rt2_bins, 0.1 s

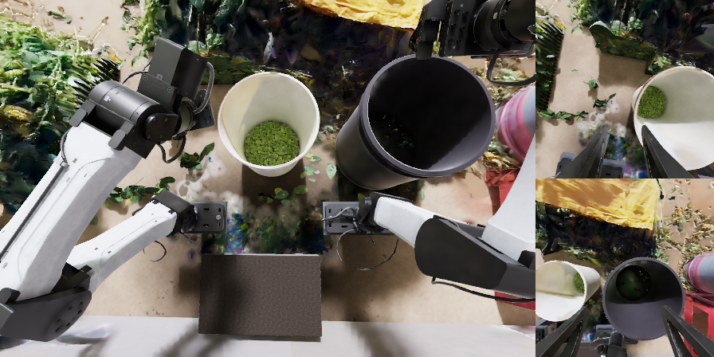R 272 -273 496, 44 0 -90, 0 -100 0, 95. L 224 164 363, 45 7 -89, 19 -98 2, 46. Camera 1 -15 864, 15 5 -99, 1 -100 -5

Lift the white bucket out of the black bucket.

0 128 128 128 128 128 128 0 125 123 121 128 127 131 132
